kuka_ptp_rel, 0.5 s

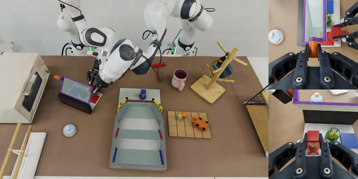R joints 73 -8 -41 -150 -95 134 132, 476 -232 78, 74 -30 -60, -37 -93 2, 29. L joints -56 41 13 -68 -40 123 91, 554 -205 150, -6 -52 -85, -91 38 -17, 20. Camera 1060 -9 886, -58 1 -82, 1 100 1

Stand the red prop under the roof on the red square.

R: PTP_REL {A1 -0.58, A2 3.51, A3 -1.49, A4 2.04, A5 -1.23, A6 2.82, A7 1.29}
R: GRIP(0.0)
L: GRIP(0.0)
